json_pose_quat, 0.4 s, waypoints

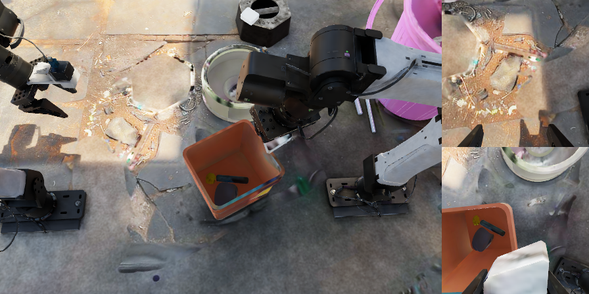R 81 -134 238, 22 13 -97, 36 -93 -4, 53. L 194 303 173, -9 -50 -86, -99 17 0, 63. Camera -200 -17 781, 40 -3 -92, -5 -100 1
{"right": {"position": [0.081, -0.134, 0.238], "rotation": [0.045, -0.975, -0.181, -0.124], "gripper": 0.053}, "left": {"position": [0.194, 0.303, 0.173], "rotation": [0.203, 0.621, -0.738, 0.170], "gripper": 0.063}}

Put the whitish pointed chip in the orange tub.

{"right": {"position": [0.071, -0.076, 0.243], "rotation": [0.053, -0.952, -0.192, -0.232], "gripper": 0.012}, "left": {"gripper": 0.062}}
